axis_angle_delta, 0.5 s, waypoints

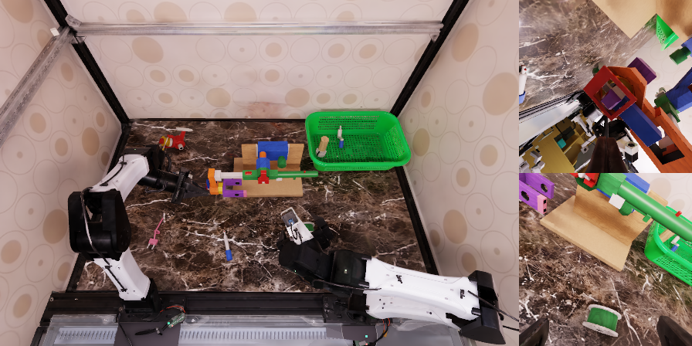R 192 -125 184, 84 14 -53, 37 -85 36, 89. L 313 159 159, -7 -90 -43, 68 -36 64, 0. Camera -89 -15 912, 53 0 -85, 0 -100 0

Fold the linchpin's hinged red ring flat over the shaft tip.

right position: -1.1 -2.8 -7.3; rotation: 0.54 0.63 -0.56 24.3; gripper: 9.0
left position: 0.5 -0.1 0.3; rotation: -0.31 -0.89 -0.34 3.2; gripper: 0.0
